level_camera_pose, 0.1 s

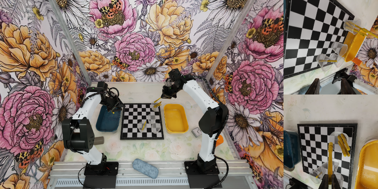R 152 674 537, -44 88 19, 89 45 2, 6. L -127 688 457, 65 74 14, 68 -66 32, 32. Camera 879, 0 77 64, 100 -1 0
R538668384456588519589545502006 L468672364565574514568434532032

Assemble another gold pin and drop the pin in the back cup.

R538671383458589515590543501000 L460681370543588518575454547032
